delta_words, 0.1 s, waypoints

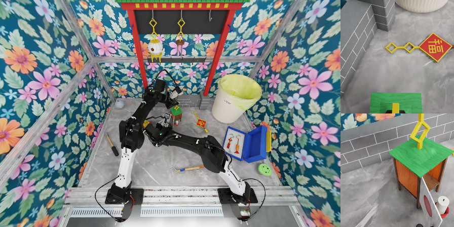R -17 662 446, 28 36 89, 94 9 -33, 0. L 48 598 565, 74 61 27, 34 2 -94, 5. Camera 799, 0 78 62, 100 0 0

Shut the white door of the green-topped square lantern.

R right 3 down 17 near 4 tipnear 1 cw 1 tipright 4 open 1 L left 2 down 2 near 1 tipnear 1 tipleft 1 close 5
